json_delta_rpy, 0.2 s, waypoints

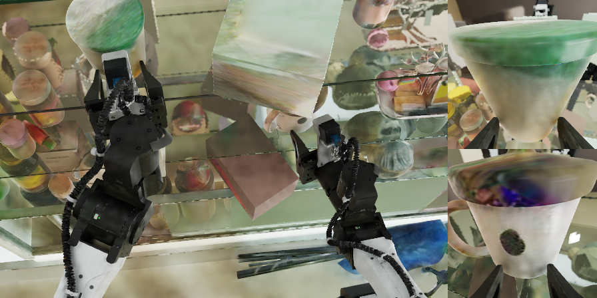R 340 -165 293, 94 29 -19, 29 -96 -2, 47. L 349 145 560, 98 13 -12, 13 -99 -2, 61. Camera -72 37 1278, 37 -4 -93, -10 -99 0

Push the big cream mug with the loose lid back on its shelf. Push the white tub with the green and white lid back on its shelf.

{"right": {"position": {"x": 8.1, "y": -1.9, "z": 15.4}, "rotation": {"roll": -0.2, "pitch": -2.1, "yaw": -1.5}, "grip": 0.49}, "left": {"position": {"x": 5.4, "y": 1.6, "z": 8.6}, "rotation": {"roll": -0.5, "pitch": -1.3, "yaw": -0.2}}}
